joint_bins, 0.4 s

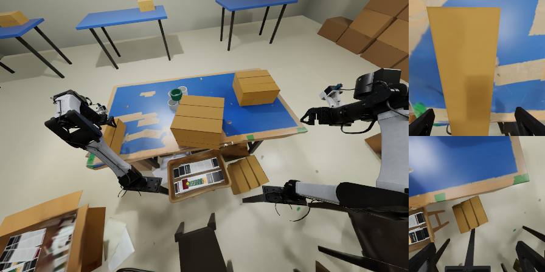R joints -12 77 98 -84 -6 -11, 274 -440 309, 47 1 -88, 1 -100 -1, 95. L joints 44 124 118 -82 1 30, 308 694 128, 3 0 -100, 24 -97 0, 95. Camera -84 3 717, 52 7 -85, 8 -100 -3

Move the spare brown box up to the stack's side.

128 128 128 128 128 128 255 128 130 129 129 127 127 255
